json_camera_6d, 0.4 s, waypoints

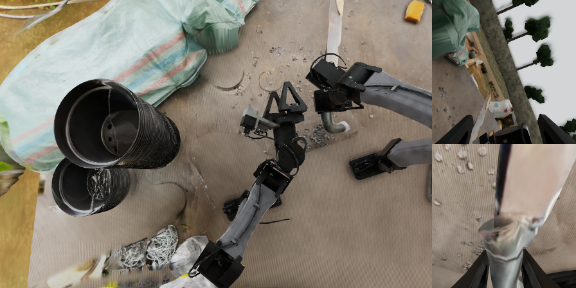R 363 -127 827, 17 6 98, 98 -8 -17, 37. L 168 -137 655, -9 -99 8, 20 -10 -97, 77. Camera 944, -16 -14 -98
{"right": {"position": [0.363, -0.127, 0.827], "rotation": [-0.067, -0.995, 0.072, 0.982, -0.079, -0.169], "gripper": 0.037}, "left": {"position": [0.168, -0.137, 0.655], "rotation": [-0.975, 0.073, -0.210, 0.203, -0.101, -0.974], "gripper": 0.077}}

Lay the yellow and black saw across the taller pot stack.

{"right": {"position": [0.360, -0.152, 0.771], "rotation": [-0.433, -0.900, -0.041, 0.895, -0.424, -0.141], "gripper": 0.000}, "left": {"position": [0.168, -0.137, 0.655], "rotation": [-0.975, 0.076, -0.209, 0.201, -0.102, -0.974], "gripper": 0.076}}
